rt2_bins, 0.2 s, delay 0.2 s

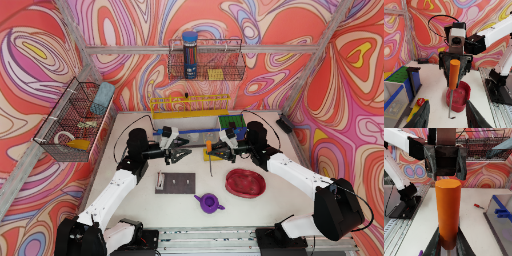R 264 -12 284, -7 99 -11, 100 6 -1, 18. L 261 79 320, 18 -98 -6, -98 -19 7, 47. Camera -118 65 891, 64 -1 -77, -1 -100 0

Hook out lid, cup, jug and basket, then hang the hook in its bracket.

0 129 130 128 132 129 128 255 129 126 130 127 127 125 122
